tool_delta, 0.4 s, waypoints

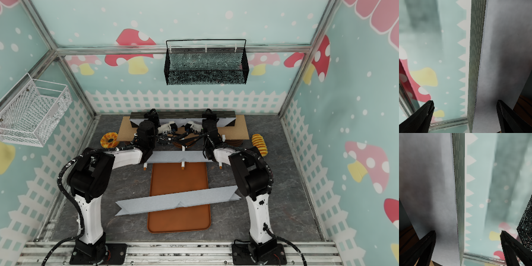R 48 730 687, -1 16 99, -2 -99 16, 86. L -219 728 681, -2 16 99, 0 99 -16, 85. Camera 894, 0 78 63, 100 0 0

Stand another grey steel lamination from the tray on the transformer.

R500493461510500500501 L499506461490499500501
